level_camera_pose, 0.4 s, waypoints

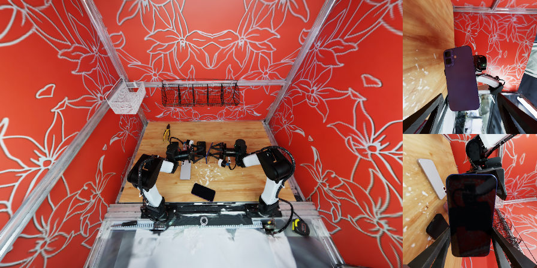R 67 723 465, -99 7 11, -5 -98 19, 71. L -6 699 437, 99 1 16, 0 -100 3, 92. Camera 867, -1 76 65, 100 1 0
R517681366401507511495402519071 L498675359599501516500400503092

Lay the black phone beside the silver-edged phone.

R514674365400501505499400501059 L498674359599501516501400502094
